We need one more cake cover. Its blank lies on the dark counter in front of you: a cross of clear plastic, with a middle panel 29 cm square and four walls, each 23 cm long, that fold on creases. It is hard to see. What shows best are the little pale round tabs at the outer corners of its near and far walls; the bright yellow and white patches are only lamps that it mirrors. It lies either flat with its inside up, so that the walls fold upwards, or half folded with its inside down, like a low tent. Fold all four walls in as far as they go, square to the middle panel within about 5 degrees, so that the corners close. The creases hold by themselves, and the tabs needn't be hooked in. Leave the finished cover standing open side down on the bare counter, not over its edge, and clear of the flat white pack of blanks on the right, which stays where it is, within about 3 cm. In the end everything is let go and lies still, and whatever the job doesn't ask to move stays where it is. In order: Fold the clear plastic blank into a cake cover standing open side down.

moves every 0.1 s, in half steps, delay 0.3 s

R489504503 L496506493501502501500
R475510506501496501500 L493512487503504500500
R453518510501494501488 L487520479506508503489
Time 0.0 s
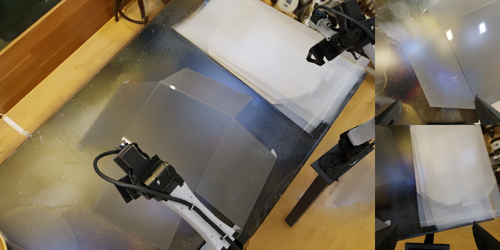C564 R611797465470586541577497563092 L465796358475591533581501559092

R439526516500492503488 L483518472510512504489
R430534518500492503482 L484520468513516507485
R428540519500492503487 L483522469513520507490
R438536515500494503494 L487520476513520507495
R438538515501494501485 L487524479513524507485
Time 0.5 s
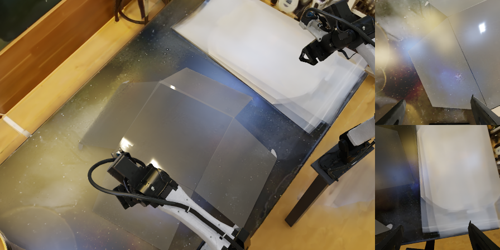C564 R603799467466585540574498567077 L462802354476591533581500559079

R435540518501492501485 L486528478516524507486
R431546516501490501493 L484532473517526508494
R455536512 L493516487514522508500
R455538509500494500485 L493516490516524510484
R446538515503492503485 L487524487517524511484
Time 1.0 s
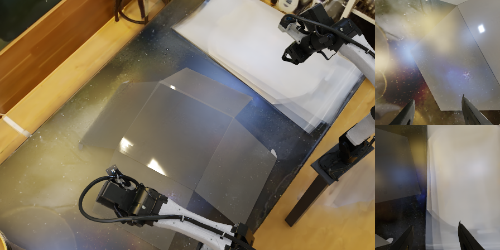C564 R587808471460583539568499573054 L456812345479590539585496553058

R434550516501490504493 L483538478517524511493
R456544508497494500500 L491522489514520508500
R456546505497492500485 L490526493514522508484
R448544511501490504485 L484536490516522510484
R437556514501488504492 L483552483516524507493
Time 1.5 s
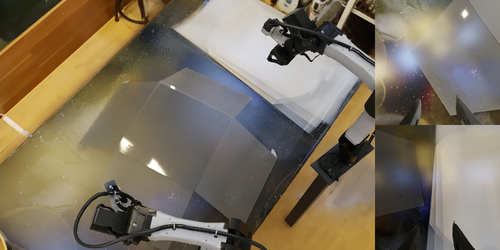C564 R577816475457582538564499577040 L454820340482587546589495545042

R458548503497490500500 L489534492514520505500
R456550502497490500485 L489532497514520508484
R448550505501486504485 L484536496517522511484
R438562506501484504493 L486552489518522507492
R458554498497486500500 L491536494516518507500
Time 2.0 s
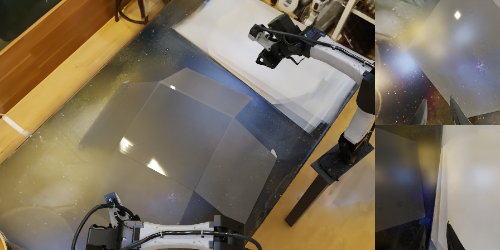C564 R568825478454581536561499579021 L452829337485584552593494536023

R460556498497486500489 L492536500516518510489
R452554503501484504489 L489538500517520511489
R445568505501482504500 L489556494518520507500
R462558496497484500500 L493538499516516507500
R463560495497484500500 L493534502516516510500
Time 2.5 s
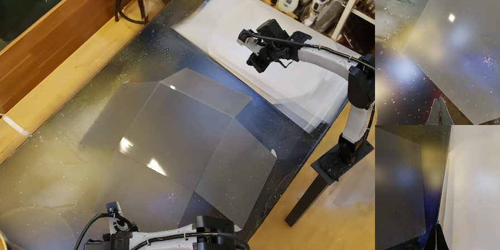C564 R558835482449578536556499583000 L449840334490580559597494525000

R456558502501482504500 L492536503517516511500
R449574501501480504500 L493552502517516508500
R466562492499484499500 L497534503516512507500
R469564492499484499500 L496530504514512508500
R463554498501484504500 L493530504516512510500
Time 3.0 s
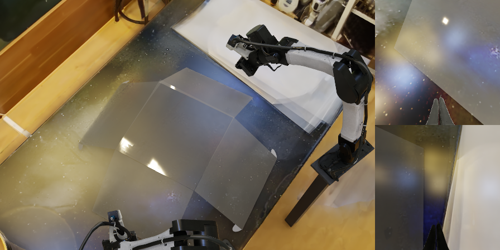C564 R550846485445577533551499586000 L448851333495577564598493516000

R462560499501484504500 L496536504516510507500
R474550492499486501500 L497524503514508505500
R479542490499486501500 L494514506513506507500
R479534493500488503500 L492512506511506508500
R479536493501488501500 L494514506511504506500
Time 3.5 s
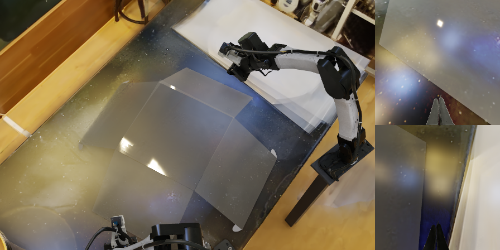C564 R545858486443577530546499589000 L449860333499574567599493508000

R480534492500490500500 L496514504511504506500
R481528490500490500500 L496510504511502506500
R483516492500490503500 L496504504510502504500
R483512495501490504500 L496502504510500504500
R482512496501490504500 L494504503510500504500
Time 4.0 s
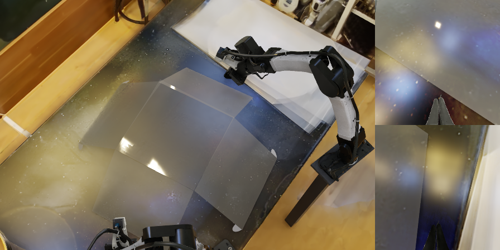C564 R542865486442577527543500590000 L449865334501572569600495504000

R482518496501492501500 L494506503511502503500
R483522497501492501500 L496508504511502503500
R483512497501492504500 L494502503510500504500
R486512495501492501500 L493500502507500504500
R489512494500492500500 L494500500506500503500
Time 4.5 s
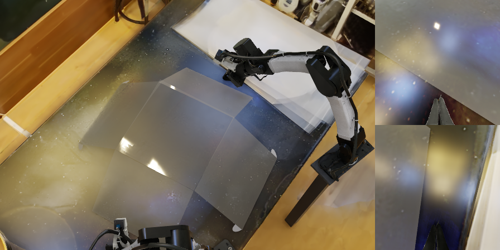C564 R541868487441576527541500591000 L449866334502571571600495502000

R489512494500494500500 L494500500
R489512494500494500500 L493500499
R489512494500494500500 L493500499
R491512494 L493500499
R493512493 L494500497
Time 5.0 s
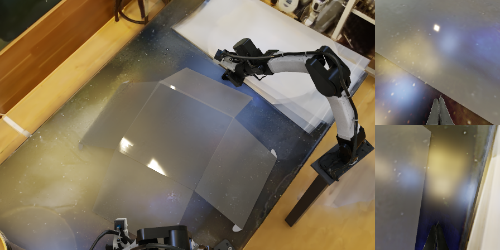C564 R540868487440575527540499592000 L449866335502570572600496502000

R497512494 L494500497
R498512493 L494500497
R500512494 L494500497
R503512494 L496500499
R503510494 L496500499
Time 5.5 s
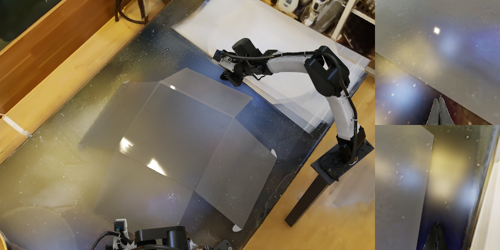C564 R539868487439575526538499592000 L449867335501568573600496502000

R503512494 L496500499
R503510494 L496500499
R503510494
R503510494
R503512494
R500516486493498496500 L503504503
R500522477491496494500 L509506506499500496500
R498524465489496494500 L517506514
R499524455489496494500 L526508519497500492500
R498522451489494497500 L531506522498500490500
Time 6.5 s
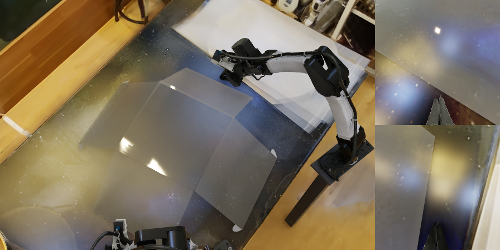C564 R538868487438574526538499593000 L448866335500568573600497502000

R499520449487494499500 L540506525501500487500
R505518455487492502500 L540504525503498486500
R507516456487490504500 L540502525503498486500
R505514455489488506500 L539500526505496486500
R505512452487484507500 L541500529507498484500
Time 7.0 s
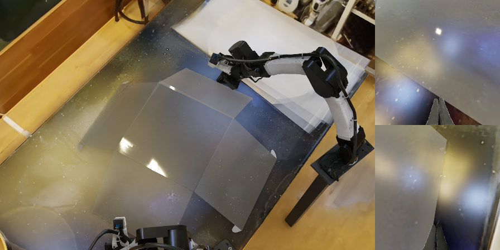C564 R535868484436573523534500594000 L448866337499567574600498503000

R504508450487482510500 L543498531508498483500
R501506450486480511500 L543496533511498483500
R501502450486478511500 L541494535511496483500
R501498453487476513500 L543492536511496483500
R498494456487476516500 L543490536514496483500
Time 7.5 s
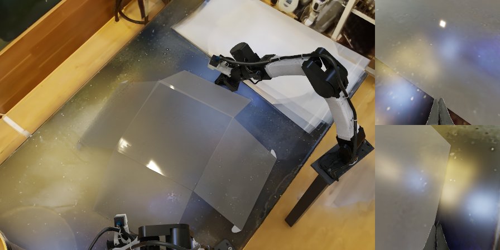C564 R533868481430569519529503596000 L449867339500565576600494505000

R495490459489476517500 L543486536514496483500
R492488462488476519500 L543486539515496481500
R491488463488474521500 L543484542515496481500
R488484461483474523500 L547482546520494480500
R488482458480474523500 L550480549522492477500
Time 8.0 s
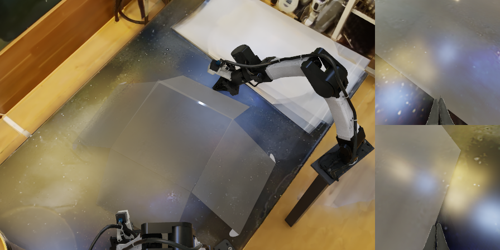C564 R531868475423563505515510598000 L452867344501562579599489508000

R487480453478474523500 L553476554524492473500
R482478455478472523500 L554476556524494470500
R481476456478472523500 L554474556525494469500
R477472458476472522500 L554472553526494467500
R475470456478472520500 L556470552525494466500
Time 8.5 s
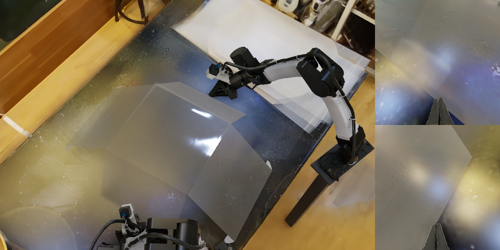C564 R526869467416552485496522597000 L457867352501555584598482511000

R473468454476472519500 L557470550525494463500
R470466448473478519500 L559470554525496460500
R470462442471484519500 L564472557526498456500
R465460433473492516500 L572474564522500457500
R466466423475496506500 L579480568515502456500
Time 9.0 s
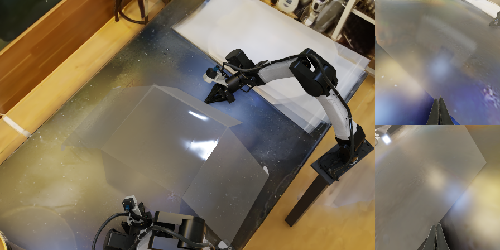C564 R521869460415539465478534591000 L461865361500545589596475513000

R478476422477498497500 L579496557506504453500
R482480432482498496500 L568508542498502456500
R491476455487498499500 L553510521497502466500
R498476467489496497500 L544508509497504475500
R503478477491496497500 L538506501500506480500
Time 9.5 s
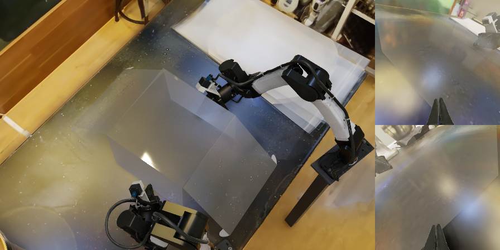C564 R513867446415528456469541586000 L469861375506534594593465507000

R503476480493496499500 L540506499500508486500
R504478496496502499500 L531508497498506487500
R506480508496506499500 L525510494498504490500
R506482517497508497500 L521510493497502492500
R506482520497510497500 L520510491497502492500
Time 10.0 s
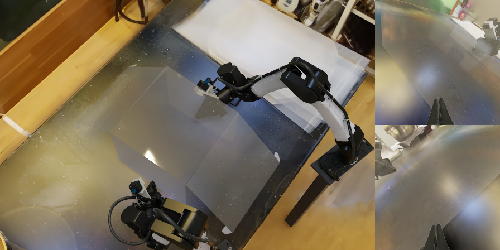C564 R513867445415528456469542585000 L470861376505535594591460510000

R509482525497508497500 L518508487497502492500
R513482530497508497500 L517506483498502493500
R513482530499508499500 L511500480
R515480537499508499500 L510496479
R517480539499508499500 L510490481504508501500
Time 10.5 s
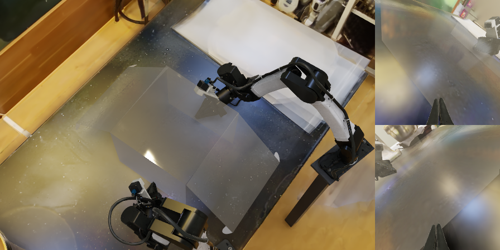C564 R513867445415528456469542585000 L470863375506537593589456512000

R519480544499508499500 L507484484506508506500
R516480544500510500500 L506482491507508507500
R513480541500510500500 L506482497507506507500
R510482538501510499500 L507482501506506506500
R510484535501510499500 L508482500507506504500
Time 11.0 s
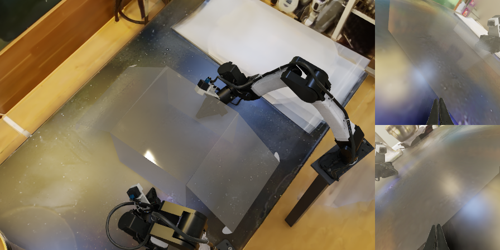C564 R514867445415527454468543584000 L470865371506538592588454513000

R509482537503510500500 L507482501507506504500
R509482537503510500500 L507482501507506504500
R507482532503510500500 L507484501506506503500
R502482521503508500500 L506488500
R500484511 L503494500
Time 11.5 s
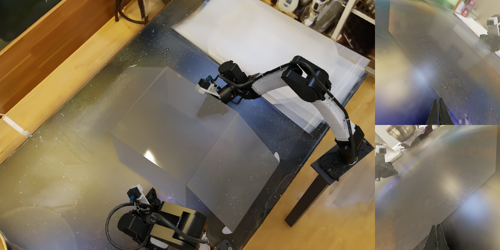C564 R514867447415527455469544584000 L470864371506538592588455512000

R500484508
R500484508
R500482506
R500482500
R499482496
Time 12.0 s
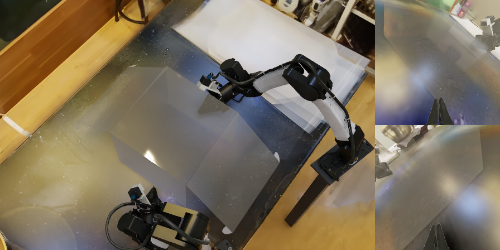C564 R515867449414529458473544586000 L470863371508536593589456509000

R500486494
R500492494
R500496494
R500498494
R500498494
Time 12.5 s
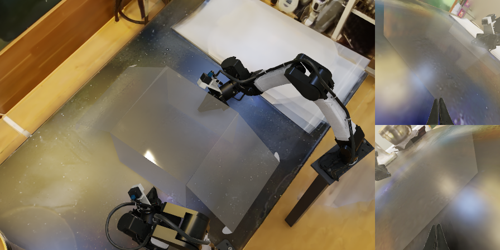C564 R515865451413529460475543586000 L470863371508536593589455509000

R500498494
R500498494
R499498496
R499498496
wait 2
R507494501506498503500 L493494496
R517488503509496503500 L484490493
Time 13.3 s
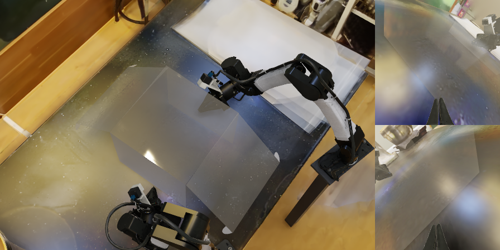C564 R516865450414529459474544586000 L470863371508535593589456509000

R535476504517494505500 L470476493500498503500
R548468508526494508500 L462466493502500507500
R562460508533494509500 L453458499502502507500
R569456503537492511500 L451454505503502508500
R558466501534492511500 L459460508504504510500
R558468495537492511500 L458460512504502507500
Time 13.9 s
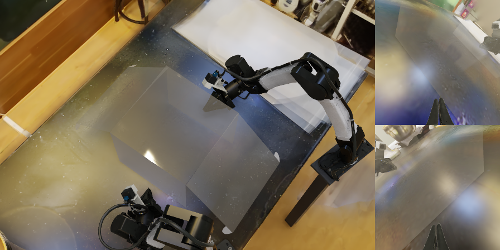C564 R523860449414531459471538588000 L464860369507538592586451513000

R563474486535492509500 L456460516
R569472484537492508500 L448456519501502501500
R568468482538494509500 L448460522
R565470479540494508500 L447464526
R565476474537496505500 L449472529499500499500
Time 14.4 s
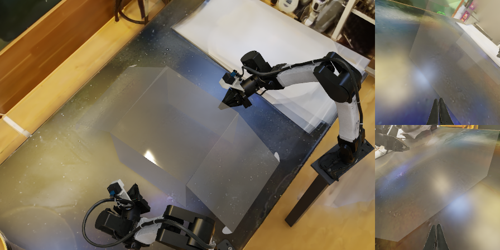C564 R534850446415533459464521591000 L455852371506538592588454513000

R562480471537496505500 L452478535497500494500
R562482468535496504500 L451480539497500492500
R560482467534496502500 L452484543496498490500
R555484461534496502500 L455486546494498489500
R552484455535496504500 L455486549493498487500
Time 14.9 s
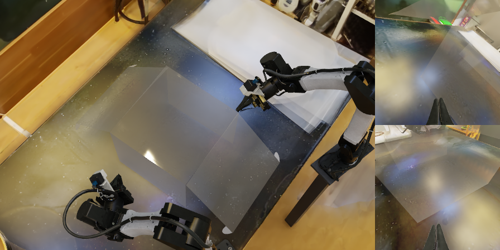C564 R549839437415536462459498591000 L441840376504537593590458513000

R550488451534496502500 L454488550494498489500
R545492443534494500500 L454490553493498490500
R540494441533494498500 L455494554494498489500
R537496442533496498500 L455494557493498490500
R533500440533498498500 L457496559494498489500
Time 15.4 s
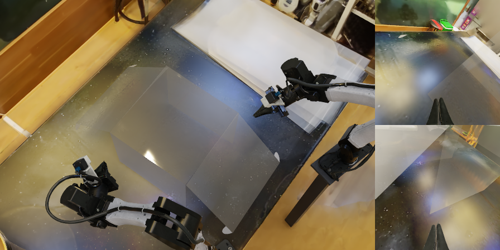C564 R561830426414538467456477587000 L431833385505538592589456514000

R529504439534498497500 L458498563493496490500
R525506440534500497500 L458500563494496489500
R515512442534504497500 L461506568494496489500
R505516443535506495500 L461508571494496489500
R499522452532510493500 L467512571493496487500
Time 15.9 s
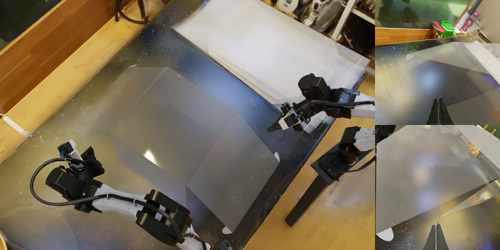C564 R568824411414539467452458577000 L422826394504539592589456515000

R487528459534514494500 L471518573491496489500
R475532459535516495500 L473522577491496489500
R468530464535518498500 L477528575493496490500
R457534469535518501500 L487538574493496490500
R450532479534518502500 L495544568491496489500
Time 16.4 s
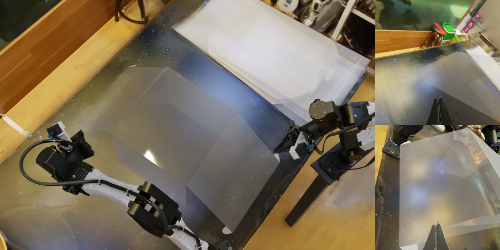C564 R570822390415541467447439559000 L413822408504541591588455516000

R452530484533516501500 L499546561491496489500
R466524498524514498500 L501542545493496490500
R466508498520512503500 L503544537493494490500
R463498495518508507500 L505544535494496492500
R462500488518506504500 L506544537494496492500
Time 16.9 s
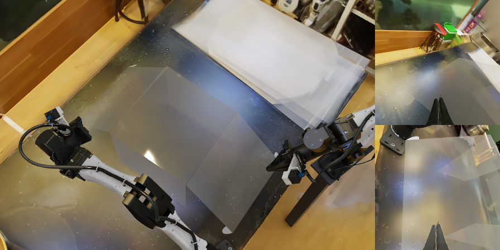C564 R564829380415547476447431549000 L412823419504542591587454517000

R466494489517504505500 L508546535494498492500
R467488491513504507500 L506544531496498493500
R470488493513504507500 L505538527496498496500
R469490492511504506500 L506540525494498494500
R470490490511504506500 L507542527494498494500
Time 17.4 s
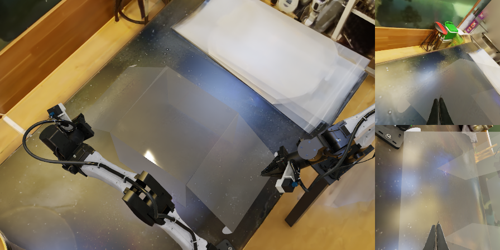C564 R560831378414548480449427545000 L413825422504543590586453519000

R469490489511502506500 L507544527496498493500
R472488492510502504500 L507544524496498493500
R476488496510504504500 L507546518494498492500
R480486497507504504500 L506548517493498490500
R482486499507504504500 L507548515493498490500
